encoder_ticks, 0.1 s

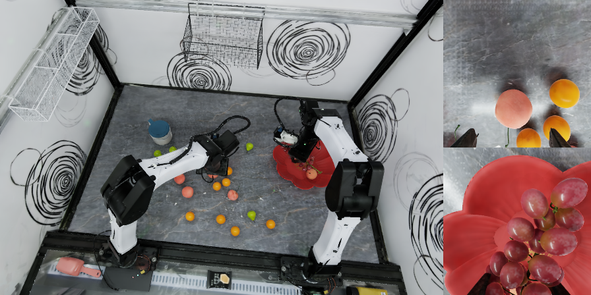R joints 5 119 99 -70 0 -55, 392 -267 92, -2 -1 -100, 87 -50 -1, 45. L joints -42 112 83 -52 -7 -41, 313 51 71, 20 0 -98, -1 -100 0, 64. Camera -38 4 896, 48 3 -88, 9 -100 2
2111,3403,3169,1248,2052,1426,45,1569,3322,2990,1461,1964,1577,64

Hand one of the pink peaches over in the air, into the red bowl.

2078,3427,3205,1236,2054,1345,28,1573,3354,2951,1533,1963,1581,63
